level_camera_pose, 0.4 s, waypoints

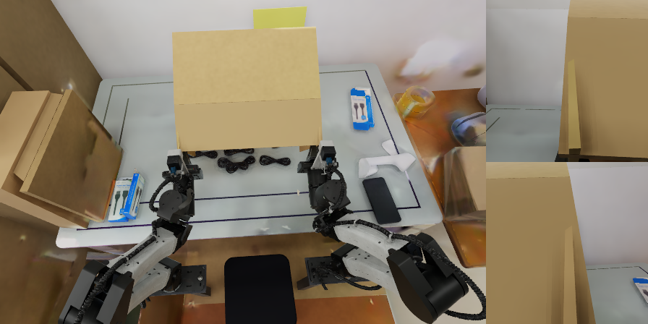R 193 649 422, 0 -18 98, 100 3 1, 4. L -189 642 399, -8 -19 98, 100 -2 8, 4. Camera 895, -2 88 48, 100 2 0
R548662356500482598600503501004 L453661350492481598600498508004

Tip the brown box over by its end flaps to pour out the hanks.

R548661356498481598600504502000 L453660350492480598600498508000
